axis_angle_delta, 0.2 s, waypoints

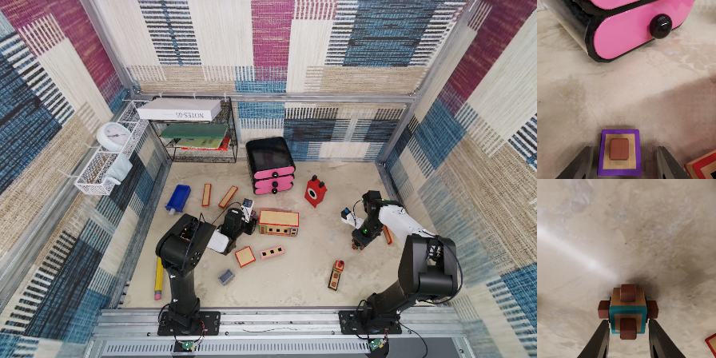R 271 -329 46, -1 0 -100, 59 -80 -1, 36. L 406 116 12, 77 -38 -52, -44 -90 0, 53. Camera -105 47 911, 63 -1 -78, -1 -100 1

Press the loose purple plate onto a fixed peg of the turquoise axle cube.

right position: 0.1 0.0 0.0; rotation: 0.47 -0.88 -0.03 0.1; gripper: 3.5
left position: 0.1 0.2 -0.1; rotation: 0.13 0.15 0.98 0.4; gripper: 5.4
